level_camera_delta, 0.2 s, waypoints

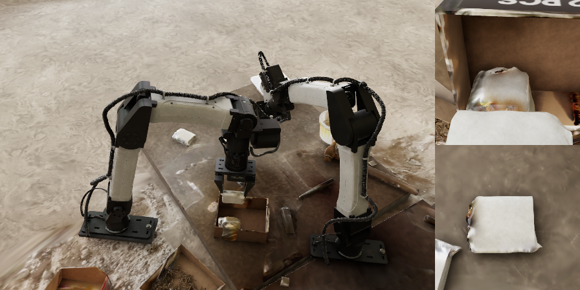R 169 811 982, -11 84 54, 98 0 20, 69. L 44 788 640, -4 98 -22, 100 3 -9, 56. Camera 919, 0 69 72, 100 0 0

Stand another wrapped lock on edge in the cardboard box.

R493502520527502506501 L500530494482504500474
